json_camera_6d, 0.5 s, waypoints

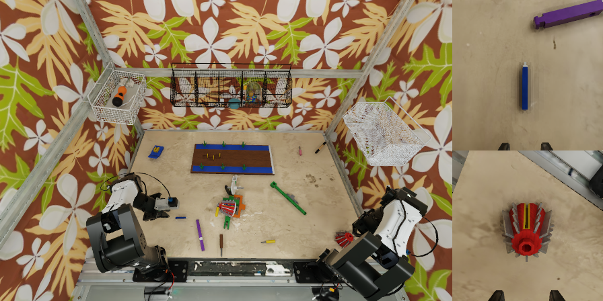R 494 301 725, 0 62 78, -85 41 -33, 32. L -249 264 819, 48 54 69, 3 78 -63, 23. Camera 874, 1 -63 -78
{"right": {"position": [0.494, 0.301, 0.725], "rotation": [0.533, 0.662, -0.526, -0.846, 0.414, -0.335], "gripper": 0.032}, "left": {"position": [-0.249, 0.264, 0.819], "rotation": [0.874, -0.325, -0.361, 0.032, 0.779, -0.626], "gripper": 0.023}}

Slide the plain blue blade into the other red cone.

{"right": {"position": [0.495, 0.342, 0.777], "rotation": [0.535, 0.661, -0.526, -0.845, 0.416, -0.337], "gripper": 0.032}, "left": {"position": [-0.249, 0.264, 0.819], "rotation": [0.873, -0.327, -0.361, 0.034, 0.779, -0.626], "gripper": 0.024}}
